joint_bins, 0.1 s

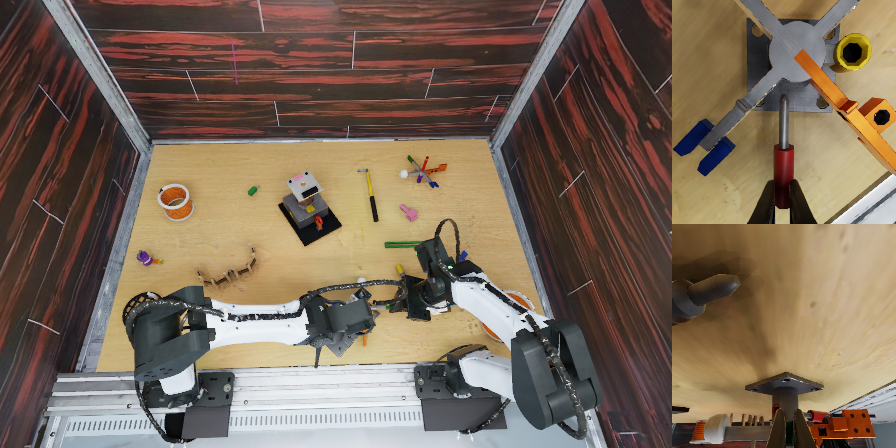R joints 17 71 31 -40 -29 110, 167 -172 46, 0 50 -86, -100 2 0, 6. L joints -75 102 62 -36 -9 -29, 114 -35 40, 20 -20 -96, -71 -70 0, 12. Camera -108 -8 936, 50 -3 -86, -3 -100 1

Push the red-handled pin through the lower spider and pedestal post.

128 128 128 128 128 128 0 128 128 128 128 128 128 0
